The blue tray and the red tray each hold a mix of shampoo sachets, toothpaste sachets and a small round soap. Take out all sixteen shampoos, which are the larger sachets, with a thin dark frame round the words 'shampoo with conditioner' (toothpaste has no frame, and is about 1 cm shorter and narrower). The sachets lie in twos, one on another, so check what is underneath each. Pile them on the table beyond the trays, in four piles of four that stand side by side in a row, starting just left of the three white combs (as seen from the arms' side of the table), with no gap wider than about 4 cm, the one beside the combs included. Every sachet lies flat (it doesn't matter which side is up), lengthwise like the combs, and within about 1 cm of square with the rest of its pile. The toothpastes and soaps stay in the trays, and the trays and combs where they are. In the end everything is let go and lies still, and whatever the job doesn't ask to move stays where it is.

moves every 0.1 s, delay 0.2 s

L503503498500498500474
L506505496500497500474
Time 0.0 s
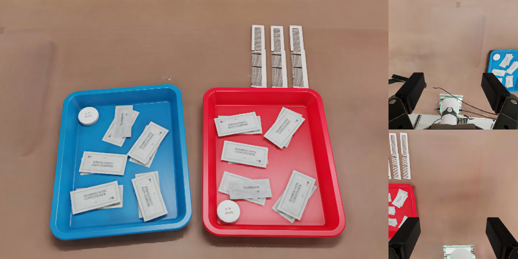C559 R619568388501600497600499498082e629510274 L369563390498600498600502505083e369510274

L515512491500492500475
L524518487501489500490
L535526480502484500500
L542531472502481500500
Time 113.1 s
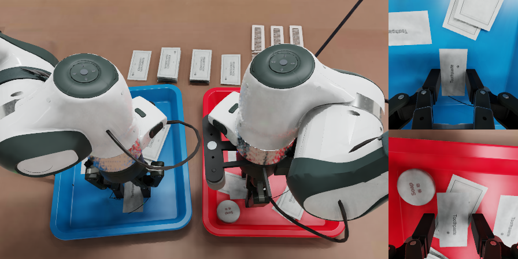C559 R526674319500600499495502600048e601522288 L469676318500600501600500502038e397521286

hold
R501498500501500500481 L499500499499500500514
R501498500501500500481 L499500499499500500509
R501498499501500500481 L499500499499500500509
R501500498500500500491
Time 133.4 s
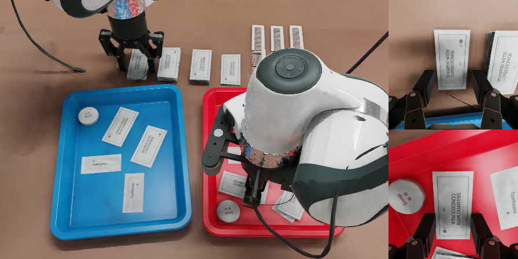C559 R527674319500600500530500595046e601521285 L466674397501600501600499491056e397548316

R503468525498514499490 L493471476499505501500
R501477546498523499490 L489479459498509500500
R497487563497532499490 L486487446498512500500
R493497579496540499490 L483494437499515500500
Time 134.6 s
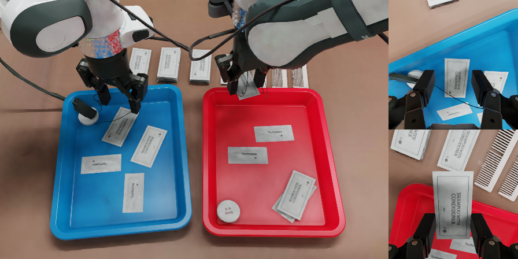C559 R526659374499600504597500525046e599530299 L459667364499600500595501467056e390527300

R485528538495520500490 L499498504500503499500
R489524521495511500490 L499498504501503499500
R492518511496506500490 L500498503501503499500
R495513504496503500490 L500498503
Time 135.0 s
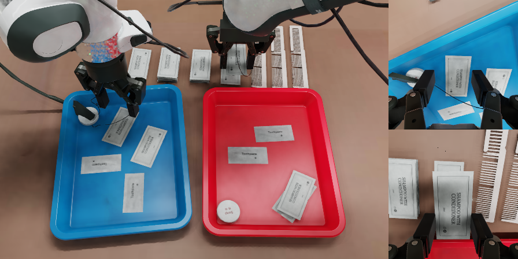C559 R522664390500600503600500496046e593542307 L458668363499600500594501466056e389527300

R497510501496502500490 L499498502
R498509500496501499490
R499510500496501499490
R499510502497501500490
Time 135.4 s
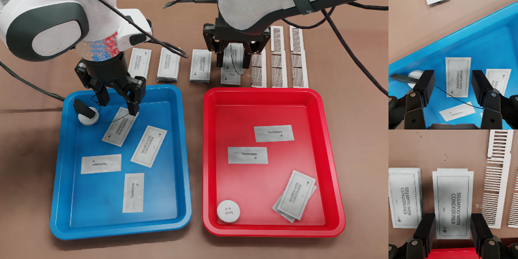C559 R521665392500600503600501493046e592545309 L459668364500600501593500464056e389527300

R498508503
R499506503
R499502502
hold
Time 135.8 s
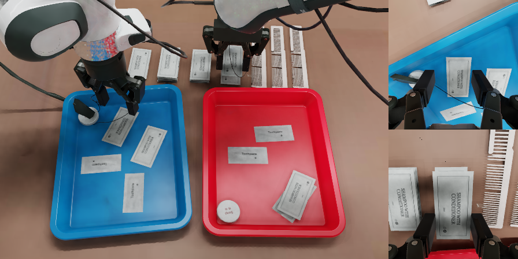C559 R521668392500600500600500491046e591547310 L458667364500600501593500464056e389526300

R500497499
R501497498
R501498498
R502498498
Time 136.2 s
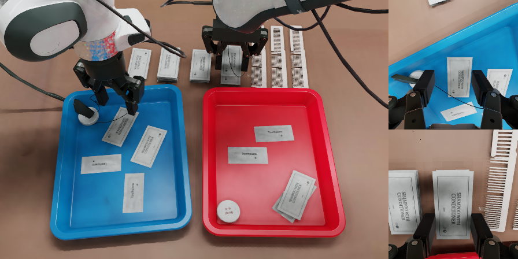C559 R520668393500600500600500491046e591548311 L458668364500600501593500464056e389526300

R502498498
R502498498
R502498498
R502498498
R502500498 L501502495
R502502498 L501504492
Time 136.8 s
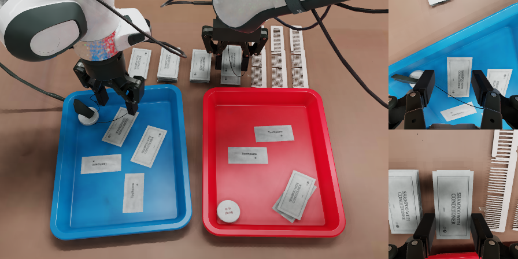C559 R520668393500600500600500492046e591548311 L458667364500600501593500464056e389526300

R502506497 L500508487
R502510498 L500512484
R502513498 L499514483
R501515499 L499515484
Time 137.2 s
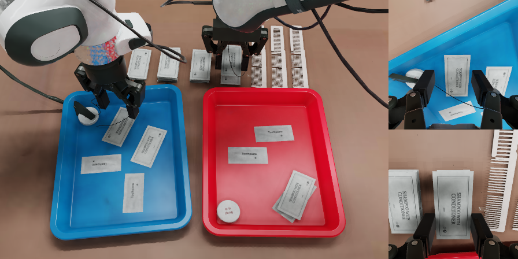C559 R520668393500600500600500492046e591548311 L459669362500600501593500463056e390526299

R500515501 L499513489
R499515502 L499512492
R498514504 L500510496
R498513504 L500509499
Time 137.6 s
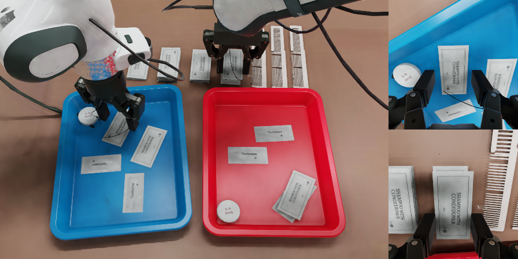C559 R521670391501600498600499492046e591549311 L458673357501600500593499462056e390526299

R497511505 L501508501
R497510506 L501508501
R497509506 L502508502
R496509506 L502508501
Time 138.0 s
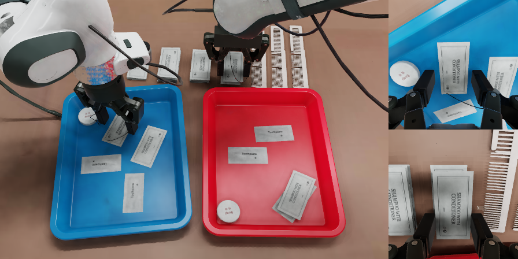C559 R522671391501600498600499492046e590549311 L458674356501600500593499462056e391526299

R496509506 L502508502
R497508504 L503508502
R498506503 L503508502
R499503502 L503508502
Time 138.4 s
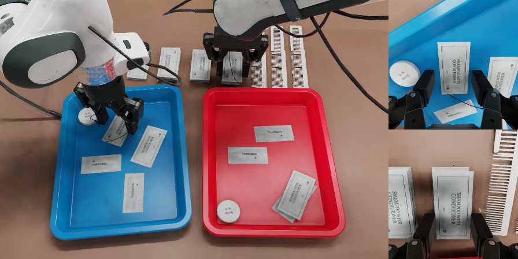C559 R521673392500600499600500492046e590550311 L458674356501600500593499463056e391526299

L503508502
R500498501 L502507502
R500497501 L502504503
R500497501 L502501503
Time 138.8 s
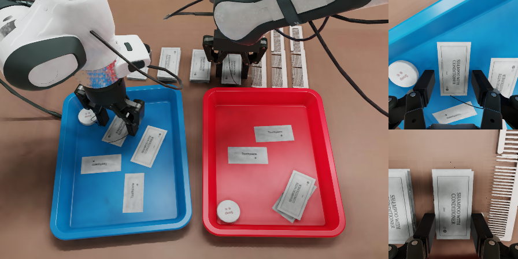C559 R521674392500600499600500492046e590551312 L458675356500600501593500464056e391527300

R500497501 L502499504
R500498501 L501498503
R500498500
hold
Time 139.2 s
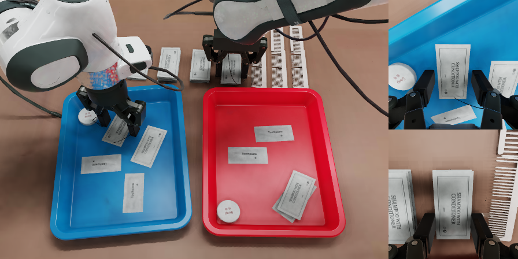C559 R521674392499600500600501492046e590551312 L458676356500600501593500464056e391528301

L498500499
L498500499
L498500499
L498500499
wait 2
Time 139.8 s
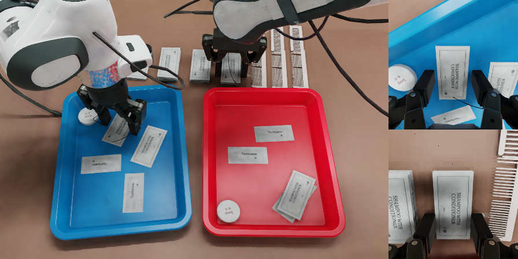C559 R520674392499600500600501492046e590551312 L458676357500600501593500464056e391528301

hold
R502499500
R502499500500500499514 L500500500499500499481
R502499500500500499511 L500500500499500499481
R502499500500500499511 L500500500499500499481
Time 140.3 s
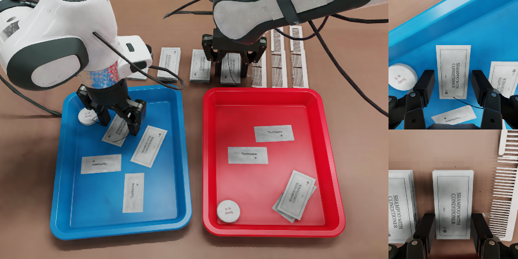C559 R520674392499600500600501492046e590551312 L458676356500600501593500464056e391528301

L499498498499500500491
L500498498499500500492
L500498498500500499492
L501498498
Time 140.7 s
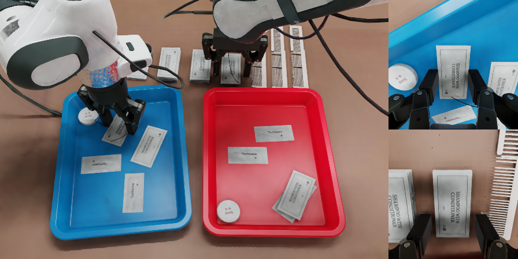C559 R521674392500600500600500493057e590551312 L458676357500600501593500464045e391528301

L501498498
L501498498
L501498498
L501498498
L501498498
R499495500 L501492498
R500490500 L500487498
R500481499 L500477499
R501473497 L499468500
R506472485500503500500 L499465511499498501490
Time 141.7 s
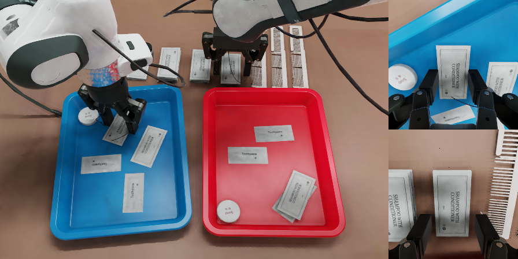C559 R521672392500600500600500493057e590550311 L459675357501600501594500465045e391527300

R511474472500505500500 L500464523498496501490
R520484450499508500500 L504474543498493501490
R528492433499510501500 L509485558498491500490
R534497418500512502500 L513496571498488500490
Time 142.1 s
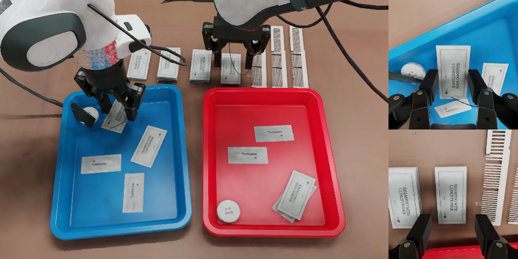C559 R521665390501600500599499490057e592544308 L459666361500600502595500468045e389525298

R539498407500514502500 L517506578497486499490
R543497399500515502500 L519516577496486499490
R545495395500516503500 L522522574496486499490
R544494398500516503500 L522524558497489500490
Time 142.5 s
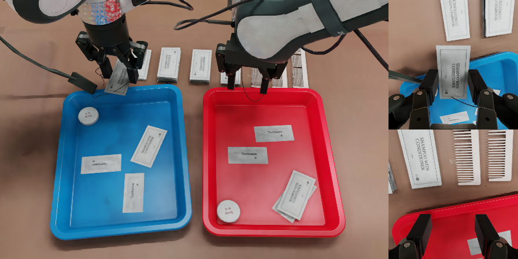C559 R528664374502600500598497480057e595533300 L459660378500600504597501477045e389529302

R543494401501516504500 L521523545497491500490
R538498413501515504500 L517517526498494500490
R533502422501513504500 L513510513498496501490
R525505440501510504500 L509505505498497501490
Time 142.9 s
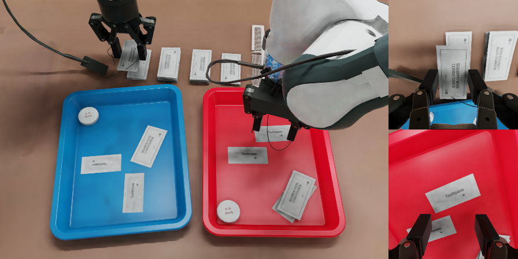C559 R541664343503600499593497464057e604519284 L463665399501600502599499488045e394543314

R518507455501508504500 L506502501
R509504473501506504500 L505501500
R503501485501504503500 L504502499
R499499492501503503500 L504503499
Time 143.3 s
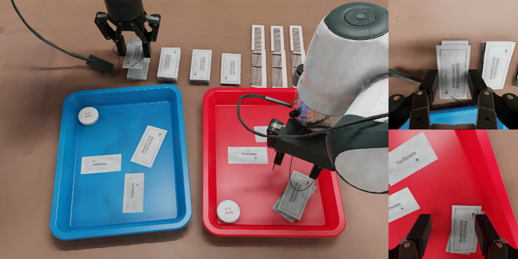C559 R549666326503600499590497456057e609514275 L465666401501600501600499490045e395547316

R496498495501502503500 L503504500
R496497495501501504500 L502504500
R496497495501501504500 L500502501
R498498494
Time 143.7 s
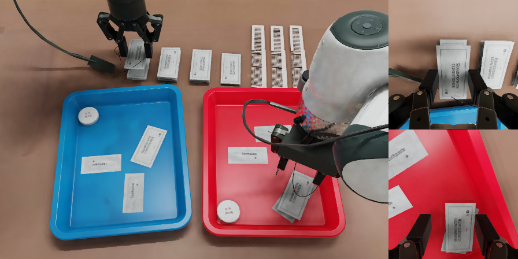C559 R550667324503600499589497454057e610513274 L466667401500600500600500491045e397547316

R501498495
R502498498
R502499500
hold
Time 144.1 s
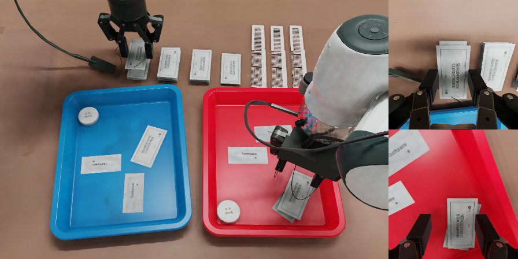C559 R549667323500600500588500453057e610513273 L466667401500600500600500492045e397548316

R500500502
R500501502
R500501502
hold
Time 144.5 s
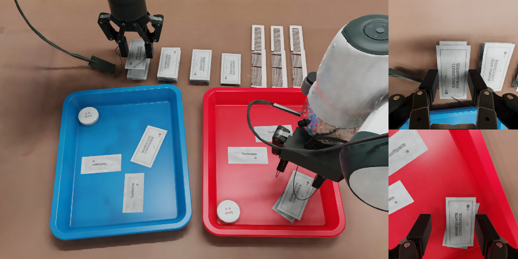C559 R549666323500600500588501453057e611512272 L466667401500600500600500492045e397548316

hold
hold
R498501500
R498501500
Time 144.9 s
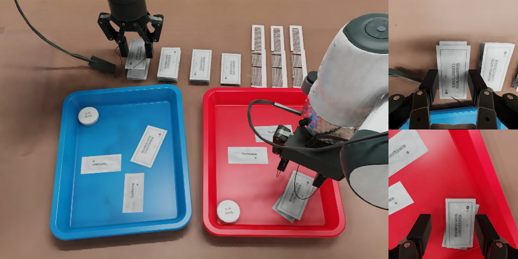C559 R549666323499600500588501453057e611512272 L466667401500600500600500492045e397548316

R499503497 L499501498
R499505493 L499503498
R499509488 L499507498
R499513483 L499511498
R500516482 L500514499
R500518482 L500516500
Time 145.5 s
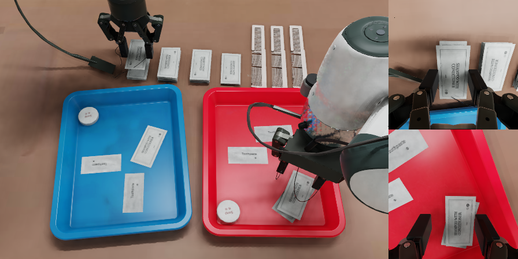C559 R549667321499600500589501454057e611512272 L466667401500600500600500492045e397548316

R499517485 L501516502
R498516488500503499500 L501516503
R497514491500503499500 L502514504
R497513494 L502512505
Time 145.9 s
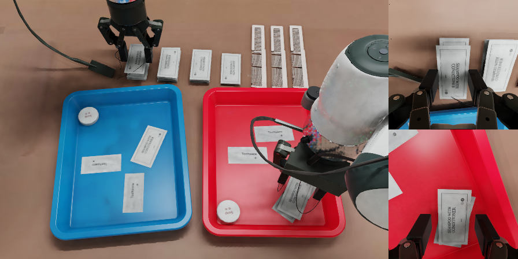C559 R550670317499600500589501455057e610513273 L465670400500600499600500492045e397549316

R498511496 L502510505
R498510497 L501509506
R499508497 L501508506
R499508498 L501507506
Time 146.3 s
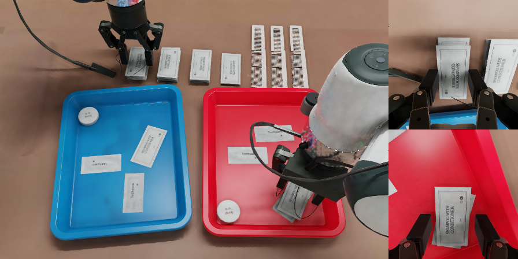C559 R549672316499600499589501454057e609513274 L465671399500600498600500492045e397550317

R499507498 L501507506
R499506498 L501507506
R499506498 L501507505
R499506498 L500505503
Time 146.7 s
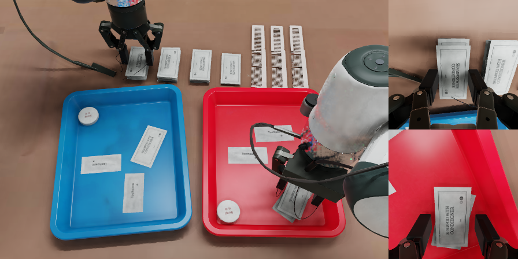C559 R549673316499600499589501454057e608514274 L465672400500600499600500492045e397550317

R499506498 L500503502
R499505500
R500503501 L500498501
R500500503 L500498501
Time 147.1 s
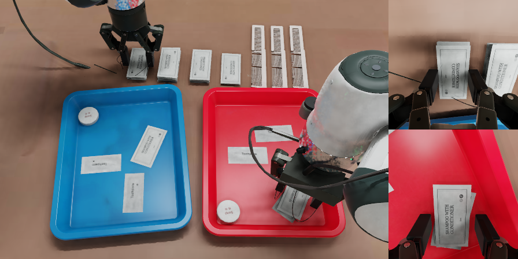C559 R549674315499600500588500453057e607514275 L466674400501600499600499492046e397551318

R500499503 L500498501
R499498503 L500498501
R498498502 L500498501
R498498501 L500498501
